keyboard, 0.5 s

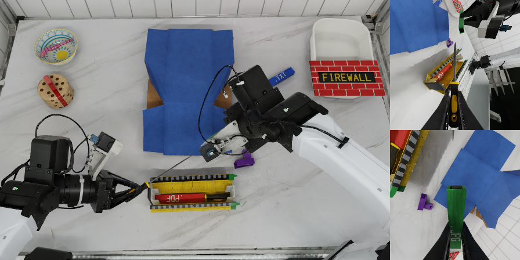R 87 702 315, -27 90 33, -52 -43 74, 19. L -128 706 174, 88 47 12, 46 -74 -49, 15. Camera 846, 0 91 40, 100 0 0

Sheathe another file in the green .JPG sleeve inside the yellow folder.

R> d1 f1 x19 L> d6 w5 x15
